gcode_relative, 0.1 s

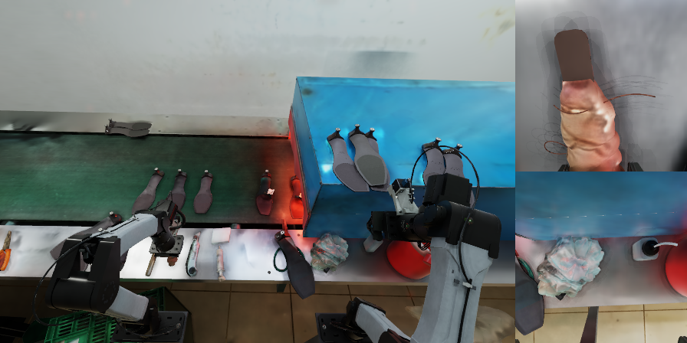R 187 -356 314, 47 -1 -88, -3 -100 0, 92. L 220 295 22, -1 0 -100, 0 -100 0, 33. Camera -109 2 856, 67 -1 -75, 0 -100 2

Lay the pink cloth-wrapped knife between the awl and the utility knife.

T2 G91 G1 X0.0 Y0.3 Z0.2 A0.0 B0.0 C0.0 S23.3
